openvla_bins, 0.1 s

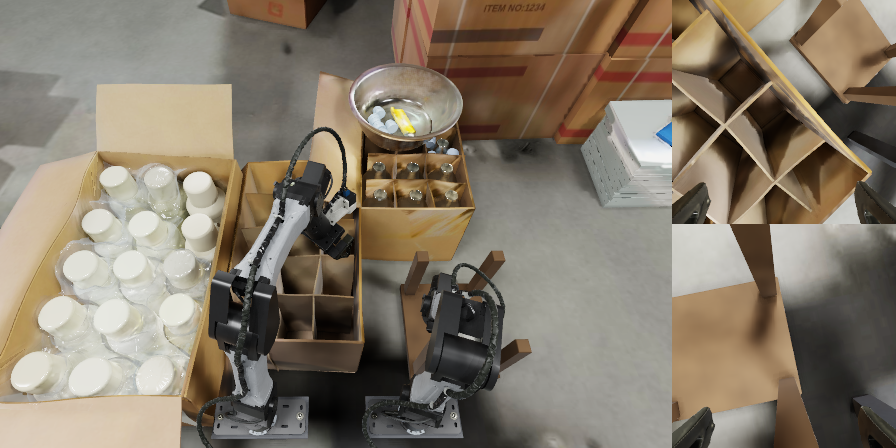R 310 312 982, 47 57 68, -19 81 -55, 93. L -9 46 923, 33 42 85, 71 48 -51, 93. Camera 1286, 0 -55 -84

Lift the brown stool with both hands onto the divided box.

133 128 127 128 131 128 255 136 128 135 129 133 134 255
